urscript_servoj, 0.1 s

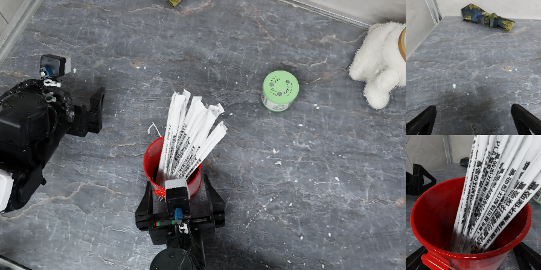R joints 68 119 45 57 36 11, 273 99 64, 84 49 -24, 50 -86 -1, 94. L joints 5 89 19 42 -5 -1, 371 351 55, 86 17 -48, 17 -98 -3, 94. Camera 148 -1 755, 31 13 -94, 38 -92 0
servoj([1.1853, 2.0788, 0.7815, 0.9929, 0.6199, 0.1998]) # right
rq_move(0) # right
servoj([0.0867, 1.5542, 0.3350, 0.7256, -0.0916, -0.0144]) # left
rq_move(0) # left

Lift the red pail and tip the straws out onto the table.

servoj([1.1709, 2.0958, 0.8048, 0.9650, 0.5901, 0.1880]) # right
